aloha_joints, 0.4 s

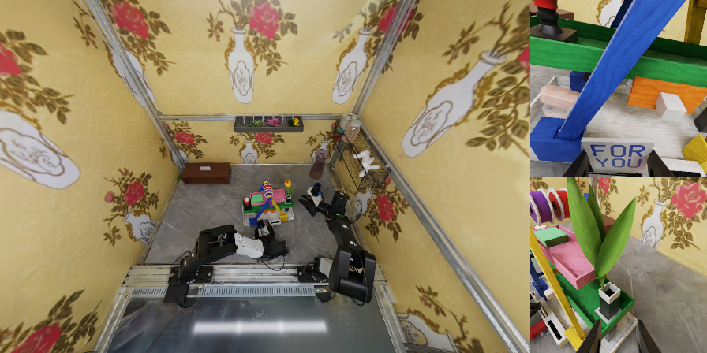R joints -17 68 32 2 -64 -34, 307 -245 196, 62 74 -24, 77 -63 5, 30. L joints -79 124 65 -12 -75 -80, 234 -42 61, 97 11 -23, 15 -97 18, 47. Camera -134 -53 893, 65 0 -76, 0 -100 -1
[-1.377, 2.169, 1.136, -0.205, -1.312, -1.405, 0.50, -0.304, 1.187, 0.552, 0.033, -1.114, -0.597, 0.32]

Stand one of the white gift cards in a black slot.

[-1.373, 2.133, 1.066, -0.135, -1.309, -1.369, 0.02, -0.304, 1.187, 0.552, 0.033, -1.114, -0.597, 0.32]
